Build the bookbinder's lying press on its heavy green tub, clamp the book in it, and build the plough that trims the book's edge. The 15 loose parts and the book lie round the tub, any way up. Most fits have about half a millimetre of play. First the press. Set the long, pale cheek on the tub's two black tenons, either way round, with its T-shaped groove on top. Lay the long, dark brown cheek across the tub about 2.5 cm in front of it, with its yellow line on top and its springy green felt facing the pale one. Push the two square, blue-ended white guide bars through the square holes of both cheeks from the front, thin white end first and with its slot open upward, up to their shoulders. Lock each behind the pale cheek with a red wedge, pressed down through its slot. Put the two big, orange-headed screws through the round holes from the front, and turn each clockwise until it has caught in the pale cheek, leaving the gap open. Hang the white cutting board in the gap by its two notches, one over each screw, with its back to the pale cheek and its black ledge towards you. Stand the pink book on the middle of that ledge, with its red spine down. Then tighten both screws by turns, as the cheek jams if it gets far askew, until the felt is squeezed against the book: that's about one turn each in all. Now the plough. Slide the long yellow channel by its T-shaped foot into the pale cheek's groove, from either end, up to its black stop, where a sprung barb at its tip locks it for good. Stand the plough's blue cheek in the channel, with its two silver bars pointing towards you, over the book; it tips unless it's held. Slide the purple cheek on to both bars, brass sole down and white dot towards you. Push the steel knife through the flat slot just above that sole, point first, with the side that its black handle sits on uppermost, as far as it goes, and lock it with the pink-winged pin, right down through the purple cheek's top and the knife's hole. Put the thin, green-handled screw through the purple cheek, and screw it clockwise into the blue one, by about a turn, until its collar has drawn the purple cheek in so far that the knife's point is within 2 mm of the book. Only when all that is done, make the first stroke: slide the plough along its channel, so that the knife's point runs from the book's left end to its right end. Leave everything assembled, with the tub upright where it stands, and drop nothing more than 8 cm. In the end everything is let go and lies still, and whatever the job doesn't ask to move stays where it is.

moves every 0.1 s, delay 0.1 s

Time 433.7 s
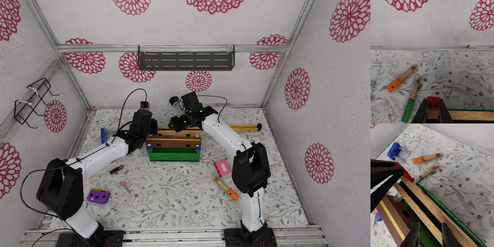C550 R481671391439570538570525567030 L455670398503551586600499497015

L500503500
L500503500
L500503500
L500503500
L500502500
L500502500
L500502500
L500502500
L500502500
L500502500
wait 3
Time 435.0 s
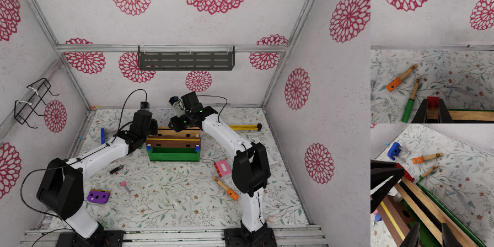C550 R481671391439570538570525567030 L455670398503551586600499497015

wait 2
L500503500500501500490
L500506500499501500490
L500508500
L500510499
L501511499498501501490
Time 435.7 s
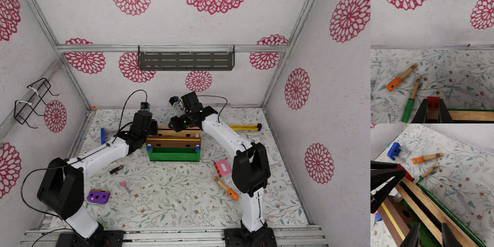C550 R481671391439570538570525567030 L455671398503551586600499497015

L501512499
L501513498498502501490
L501513497498502501490
L501512497497502501490
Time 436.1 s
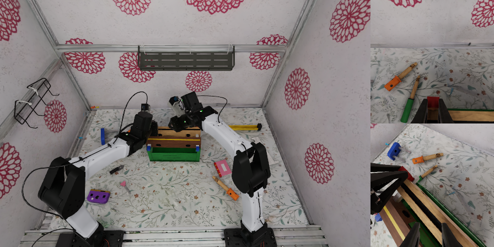C550 R481671391439570538570525567030 L455674398503551586600499497015

L500513496496501502490
L500515495495501502490
L499517494494501502490
L498519493494501503490
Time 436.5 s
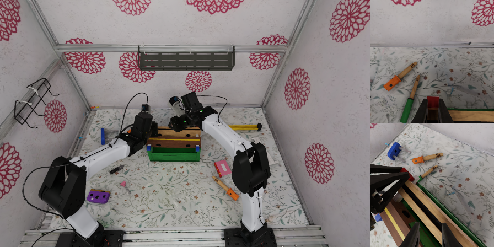C550 R481671391439570538570525567030 L455675398503551586600499497015

L498521492493501503490
L497523491492502504490
L496525490491502504490
L496528488489502505490
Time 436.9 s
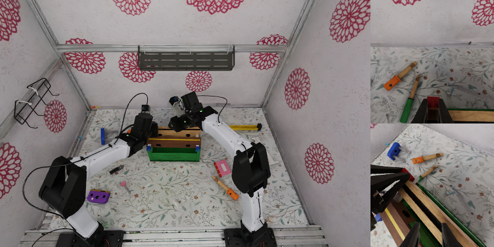C550 R481671391439570538570525567030 L455675398503551586600499497015

L497527488490502505490
L496529487489502505490
L496531487488502505490
L495534486487502506490
L495534485487502506490
L495535486488501506490
L495536487488501506490
L495536487488501506490
L495536487488501505490
L495536487488501505490
L500500500500500500490
hold
L500502499
L499502499
L499502499499500500515
L499503499499500500515
L500502499499500500513
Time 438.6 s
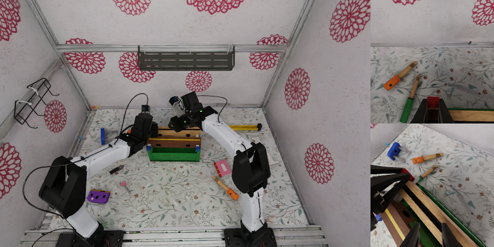C550 R481671391439570538570525567030 L455676398503552585600500497022

L502497502
L502495502
L502495503
L501489490501501500500
L501484477
L491479468498504502500
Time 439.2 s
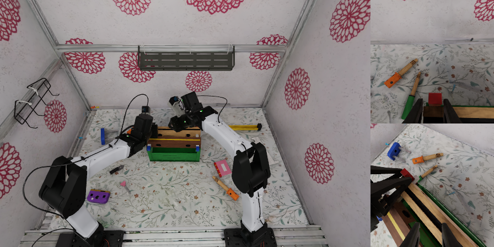C550 R481671391439570538570525567030 L454677397502554584600501496029

L482475462496507503500
L470479476494512504517
L463489488493516505517
L461502503493519505509
